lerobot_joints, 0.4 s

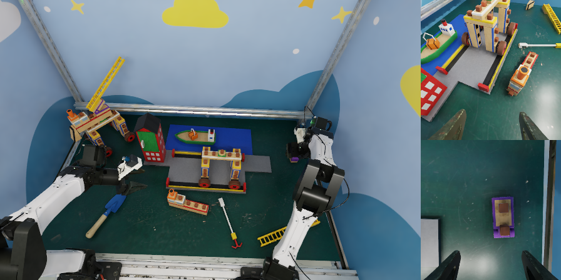R joints -21 126 106 -50 -9 -22, 482 -470 77, 37 1 -93, 3 -100 0, 68. L joints -3 77 48 -31 51 52, 289 161 151, 28 -79 -54, -94 -34 1, 61. Camera -115 -76 901, 62 -1 -78, 3 -100 3
{"right_j1.pos": -20.9, "right_j2.pos": 126.1, "right_j3.pos": 106.4, "right_j4.pos": -50.4, "right_j5.pos": -9.1, "right_j6.pos": -21.9, "right_grip.pos": 74, "left_j1.pos": -3.3, "left_j2.pos": 76.8, "left_j3.pos": 48.1, "left_j4.pos": -30.6, "left_j5.pos": 51.4, "left_j6.pos": 52.1, "left_grip.pos": 66}

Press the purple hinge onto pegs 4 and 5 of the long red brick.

{"right_j1.pos": -21.7, "right_j2.pos": 127.4, "right_j3.pos": 105.9, "right_j4.pos": -43.5, "right_j5.pos": -9.5, "right_j6.pos": -18.2, "right_grip.pos": 74, "left_j1.pos": -3.3, "left_j2.pos": 76.8, "left_j3.pos": 48.1, "left_j4.pos": -30.6, "left_j5.pos": 51.4, "left_j6.pos": 52.1, "left_grip.pos": 67}
